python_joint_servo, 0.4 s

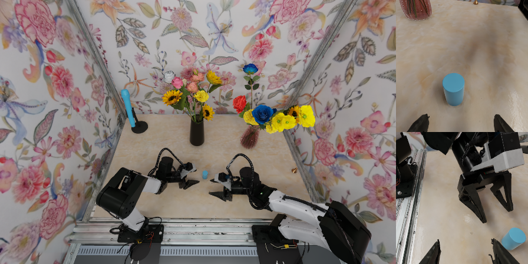R joints 42 67 20 20 -35 -16, 171 -20 124, 16 91 -37, 98 -18 -1, 58. L joints -23 93 23 35 49 26, 254 61 60, 21 -90 -38, -97 -24 2, 66. Camera -117 55 881, 63 -1 -77, 0 -100 1
right.servo_j([0.733, 1.161, 0.354, 0.344, -0.609, -0.272])
right.gripper.move(0.058)
left.servo_j([-0.400, 1.629, 0.408, 0.619, 0.855, 0.447])
left.gripper.move(0.066)

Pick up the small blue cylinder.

right.gripper.move(0.057)
left.servo_j([-0.523, 1.810, 0.497, 0.802, 0.720, 0.337])
left.gripper.move(0.065)
